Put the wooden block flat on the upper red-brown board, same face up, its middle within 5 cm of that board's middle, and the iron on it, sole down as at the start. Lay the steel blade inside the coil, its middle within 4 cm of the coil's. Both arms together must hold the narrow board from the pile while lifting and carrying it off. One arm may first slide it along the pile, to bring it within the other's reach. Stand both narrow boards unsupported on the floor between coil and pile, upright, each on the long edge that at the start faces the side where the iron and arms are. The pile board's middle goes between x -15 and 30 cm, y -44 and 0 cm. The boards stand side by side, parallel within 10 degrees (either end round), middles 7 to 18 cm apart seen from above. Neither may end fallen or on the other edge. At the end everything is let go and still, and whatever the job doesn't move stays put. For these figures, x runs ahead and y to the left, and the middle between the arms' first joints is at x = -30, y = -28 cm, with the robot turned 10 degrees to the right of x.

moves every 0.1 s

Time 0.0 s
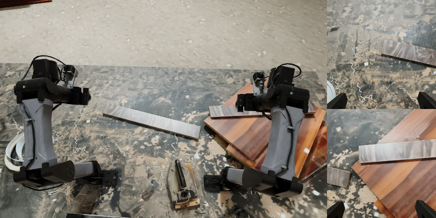C559 R590650343502589546600500496092 L410647355502587549600501493092

L512507504500508501500
L523513509501516503500
L533520510502523504500
L537520509504527504500
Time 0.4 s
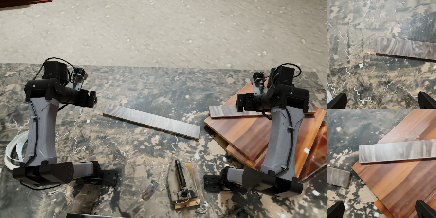C559 R590650343502589546600500496092 L416654356507589545598503480092

L537517508506528504500
L538513507508529503500
L540511506509530503500
L541512506509530502500
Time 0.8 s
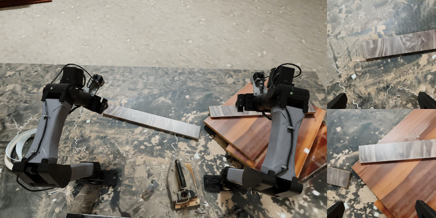C559 R590650343502589546600500496092 L425662357513590542590506458092

L542513506509530502500
L542513506508530501500
L542513506508531501500
L542514507508531501500
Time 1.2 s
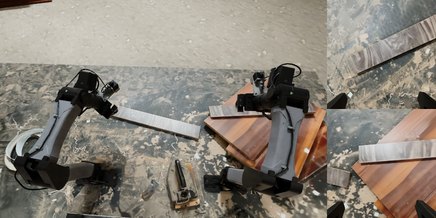C559 R590650343502589546600500496092 L438670358523589539572512432092

L542518507506531501500
L542521507504531501500
L542523507504531501500
L543523506504531501500
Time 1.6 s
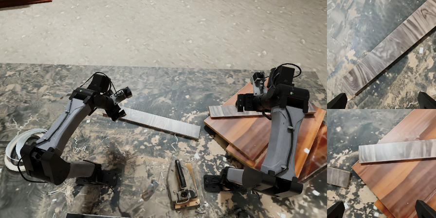C559 R590650343502589546600500496092 L448677359529589534553515416092

L543523504504531501500
L543522504504531500500
L542523503503531500500
L542524502503531500500
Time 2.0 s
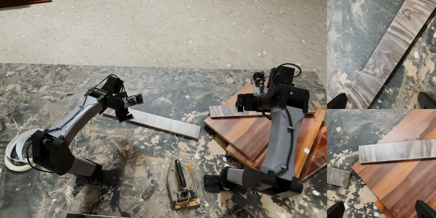C559 R590650343502589546600500496092 L460687361534590525523518404092

L543525501502531501500
L543524501502531500500
L542522502503531500500
L541516504504530499500
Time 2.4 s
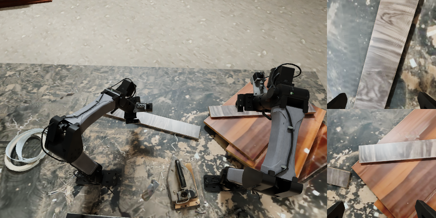C559 R590650343502589546600500496092 L470698360535593514495517402092

L533505505504524497500
L528504504503519497500
L523505503502516497500
L522508501501514497500
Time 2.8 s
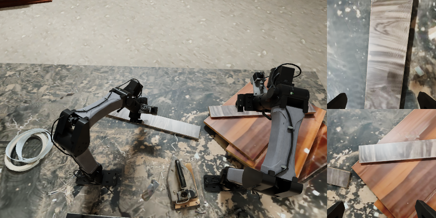C559 R590650343502589546600500496092 L476702362536593510479519404092

L519506500501511497500
L515504499500508496500
L513502499500506496500
L511505498499505496500
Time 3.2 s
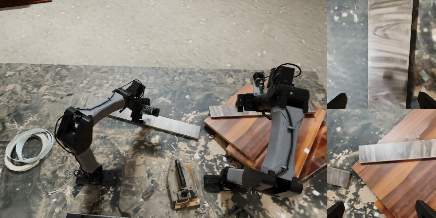C559 R590650343502589546600500496092 L478704363537592511474521406092

L510508496498505496500
L509511494498504497500
L507513492497504497500
L507512491497504498500
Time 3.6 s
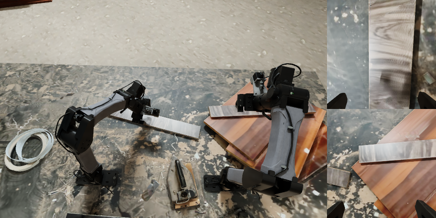C559 R590650343502589546600500496092 L479707363537592511474522406092

L507508492497504498500
L507505493497504498500
L506504493497504498500
L506504492496504498500
L506504492496504498500
L506504492496503498500
L506504492496503498500
L506504492496503498500
L506504492496503498500
L506504492496503498500
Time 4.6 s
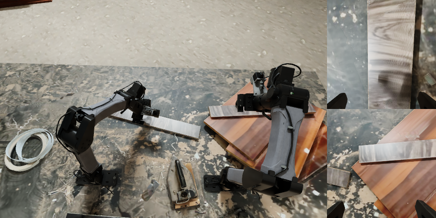C559 R590650343502589546600500496092 L479707363538592511473522406092

L506504492496503498500
L505503493497503498500
L504501495498503498500
L502500496
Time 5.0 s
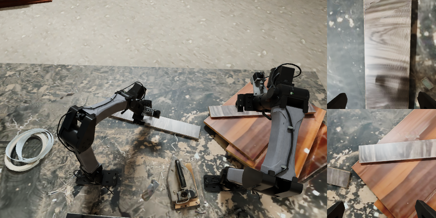C559 R590650343502589546600500496092 L480708362539592508472521406092

L501500497
L500501498
L500501498
L500501498
L500501498
L499501498
L499501498
L499501498
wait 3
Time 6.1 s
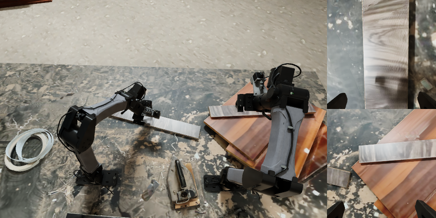C559 R590650343502589546600500496092 L480708362540591507471521407092

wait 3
L500506501500499500500
L501513501
L501518501
L501519502
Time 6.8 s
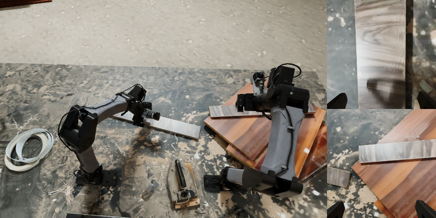C559 R590650343502589546600500496092 L480712360539592506470519406092

L502513503
L503509506
L504507508
L503506507
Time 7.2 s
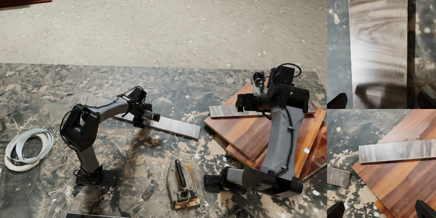C559 R590650343502589546600500496092 L480715361540592506470519406092

L502506506498498501500
L501506505495498502500
L502505506491498503500
L503501507488499503500
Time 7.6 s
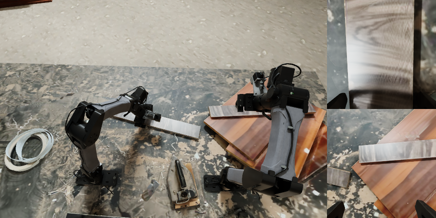C559 R590650343502589546600500496092 L481719362538592504470516406092

L502500505485499504500
L498502502483498505500
L494500499486498504500
L493498498491498503500
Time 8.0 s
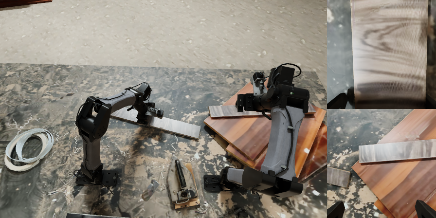C559 R590650343502589546600500496092 L483720364535593491470502405092

L494496497495499502500
L495496498497499502500
L496496500
L497496501
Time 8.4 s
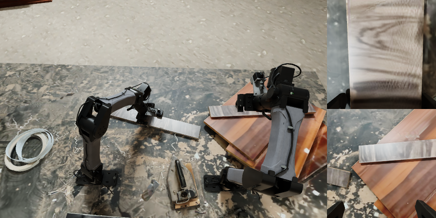C559 R590650343502589546600500496092 L482720363535593490470500405092

L497496501
L497496501
L497496501
L497496501
L497496501
L497498501
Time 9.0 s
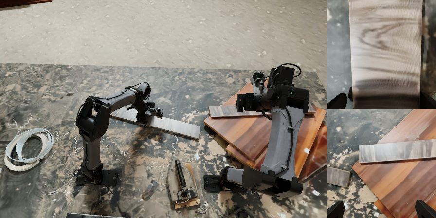C559 R590650343502589546600500496092 L482719363534593489470500405092

L497500500
L497501500
L498501501
L498501501
L498501501
L498501501
L498501501
L498501501
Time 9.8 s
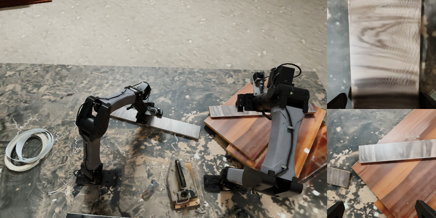C559 R590650343502589546600500496092 L482719363534593488471499404092

L498501501
hold
hold
L500500500500500500460
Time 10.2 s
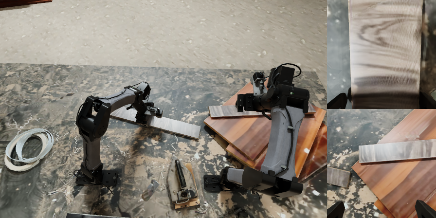C559 R590650343502589546600500496092 L481719363534593488471498404083

L500499500500500500460
L501500501500500500478
L501500502500500500478
L501499502500500499478
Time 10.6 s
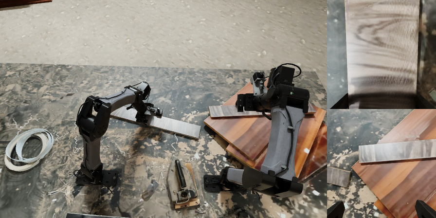C559 R590650343502589546600500496092 L481719363533593487471498404076

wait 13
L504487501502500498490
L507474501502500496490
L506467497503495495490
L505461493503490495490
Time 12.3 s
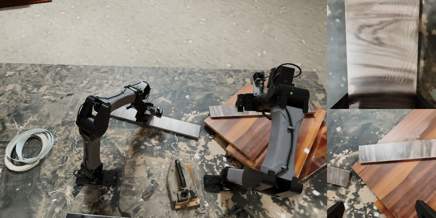C559 R590650343502589546600500496092 L481719363534593487472497404076

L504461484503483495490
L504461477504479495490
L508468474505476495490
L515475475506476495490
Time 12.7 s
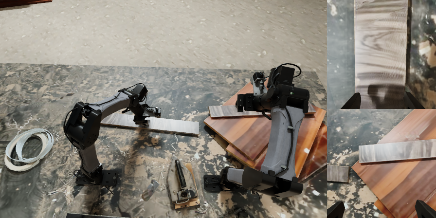C559 R590650343502589546600500496092 L481711356538592494490497401055

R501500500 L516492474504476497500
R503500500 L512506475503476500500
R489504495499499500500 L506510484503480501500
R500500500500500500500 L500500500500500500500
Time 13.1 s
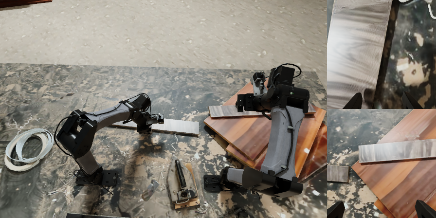C559 R590650343502589546600500496092 L484714345539592496506494400053

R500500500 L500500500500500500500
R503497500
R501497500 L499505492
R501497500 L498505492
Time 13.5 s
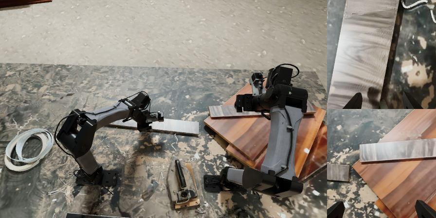C559 R589651343502589545600500497092 L484712348541591497506495400053

R501497500 L498505492
R501497500 L496504495502502503500
R501497500 L492500503508506503500
R501497500 L486494513515511504500
R501497501 L482489522522514505500
R501497501 L478485528525515506500
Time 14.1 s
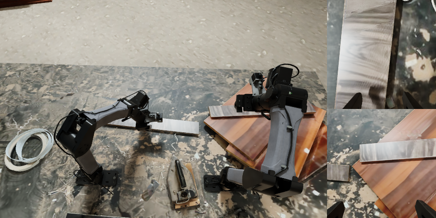C559 R589651343502589545600500497092 L482712350540592500496502400053

R501497500 L481482526524512505500
R501497500 L488484518519509504500
R501497500 L493488511514505503500
R501497500 L495491507510502503500
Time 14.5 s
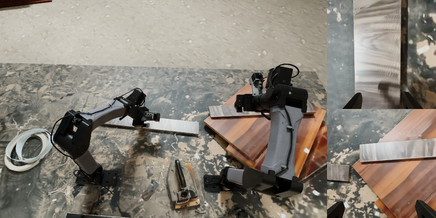C559 R589651343502589545600500497092 L479710354539592507487513402053

R501497500 L496492506509500502500
R501497501 L496492506508500502500
R501497501 L496492506508499502500
R501497501 L496492505508499502500
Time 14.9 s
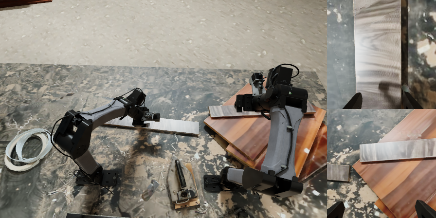C559 R589651343502589545600500497092 L479710354539592507486514402053

R501497501 L496492505507499502500
R501497501 L495492505507499502500
R500497500 L495492505507499502500
R500498500 L496492505507499502500
L496492505507499502500
L495492505507498502500
L495492505507498502500
L496491506507499502539
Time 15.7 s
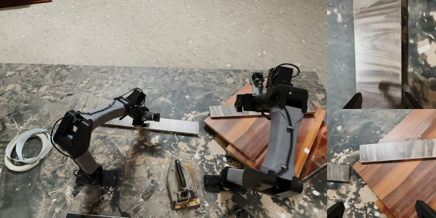C559 R589650343502589545600500497092 L479710355539592507485514402053

L497491507507499502539
L498499510507498502521
L499507512507497502500
L498513511507497502500
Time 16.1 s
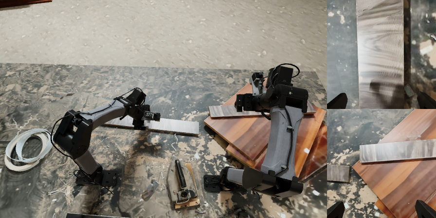C559 R589650344502589545600500496092 L480710355540591509485516402092

L496520508506497503500
L493521504504497504500
L493519506504497504500
L494515508504497503500
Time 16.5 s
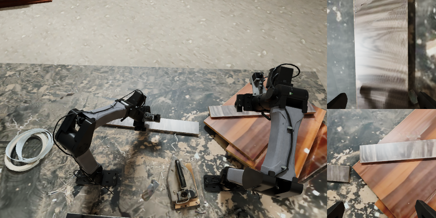C559 R589650343502589546600500496092 L480714356541591510486518403092

L494513508504497503500
L493514506501498504500
L493513505498498504500
L494513505493499505500
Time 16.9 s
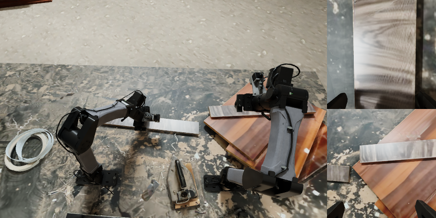C559 R589650343502589546600500496092 L479718358540591509487515402092

L497509505490499504500
L499505504487500504500
L498507500485500505500
L497505497489501504500
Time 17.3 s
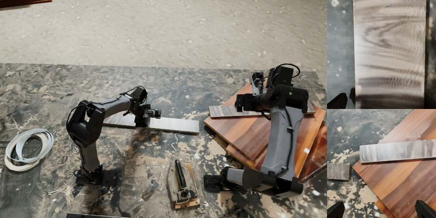C559 R589650343502589546600500496092 L480720361538592498488503401092

L496504495493501504500
L495502493497501503500
L496502493498500503500
L496502494498500503500
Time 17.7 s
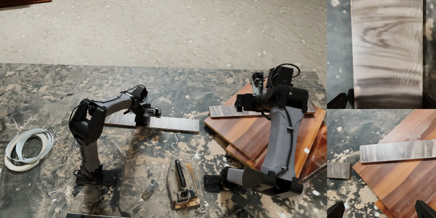C559 R589650343502589546600500496092 L480720361538592495487500401092

L496502494498500503500
L496502494498500503500
L496502494498500504500
L496502495498500504500
L496502496499500503500
L497502497
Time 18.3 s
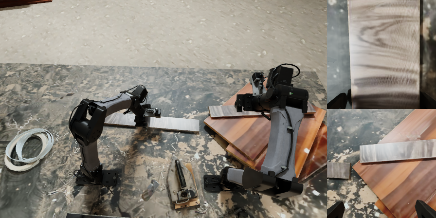C559 R589650343502589546600500496092 L480720361538592494487499401092

L497502497
L497503497
L497502497
L497503497
L497502497
L497502497
L497502497
L497502497
L497502497
L495504496500500504500
L493505495500500506500
L494505495500500505500
L495504496500500504500
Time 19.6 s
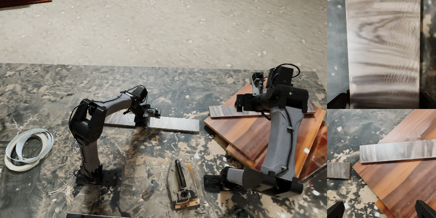C559 R589650343502589546600500496092 L479720360536593494487499401092

L498502498
L500501499500500501500
L499501499500500500460
L500501500500500500460
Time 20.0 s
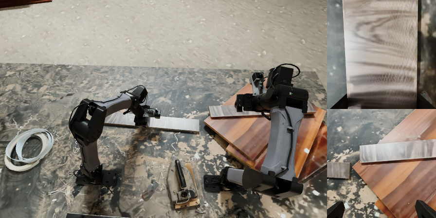C559 R589650343502589546600500496092 L479720360536593494487498401076

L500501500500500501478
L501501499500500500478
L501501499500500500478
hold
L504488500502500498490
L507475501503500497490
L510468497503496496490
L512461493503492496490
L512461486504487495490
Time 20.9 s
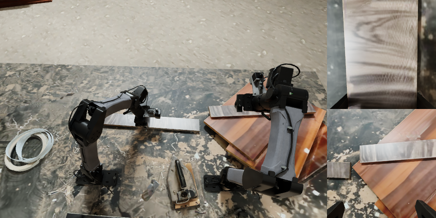C559 R589650343502589546600500496092 L479718358535593493491496400076

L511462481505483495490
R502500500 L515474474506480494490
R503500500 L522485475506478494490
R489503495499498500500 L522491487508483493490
